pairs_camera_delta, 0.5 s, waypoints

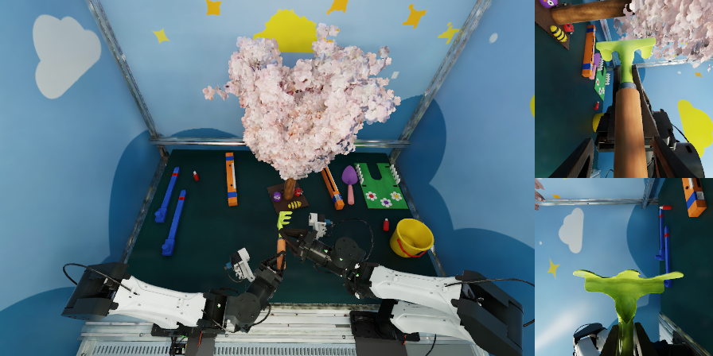R 48 163 710, -85 -40 34, 0 64 77, 12. L 36 224 665, 55 -60 58, 11 -64 -76, 48. Camera 870, 1 -64 -77

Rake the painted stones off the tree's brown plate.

R: position x=+1 y=+0 z=-1 rotation rx=+0.2 ry=-0.3 rz=-0.1 grip=-12 | L: position x=+5 y=-7 z=+3 rotation rx=-0.2 ry=+2.3 rz=-0.7 grip=-1
